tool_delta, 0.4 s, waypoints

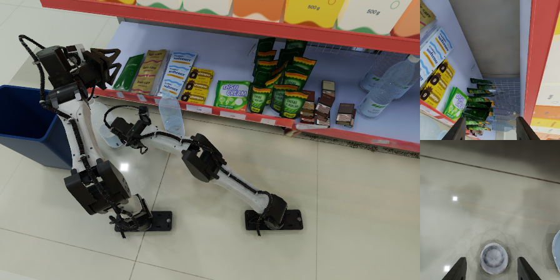R -270 922 551, -1 77 64, 100 0 1, 49. L -291 555 592, 53 22 82, 24 -96 10, 48. Camera 961, -1 87 49, 100 2 0

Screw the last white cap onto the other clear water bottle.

R494502521500499498499 L376520525530476445501
